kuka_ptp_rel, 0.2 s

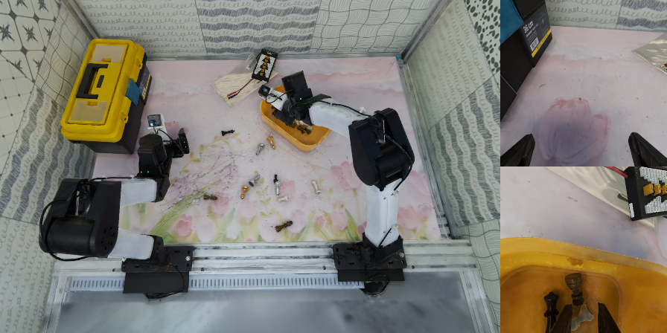R joints 24 125 85 -11 1 -39, 498 -80 31, 55 23 -80, 77 -51 38, 22. L joints -6 89 21 43 -11 -3, 378 293 76, 89 7 -44, 8 -100 0, 84. Camera -36 24 838, 36 1 -93, -1 -100 -2

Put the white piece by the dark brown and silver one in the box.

R: PTP_REL {A1 1.33, A2 -7.31, A3 0.71, A4 -11.09, A5 -0.02, A6 -1.14}
R: GRIP(22.8)
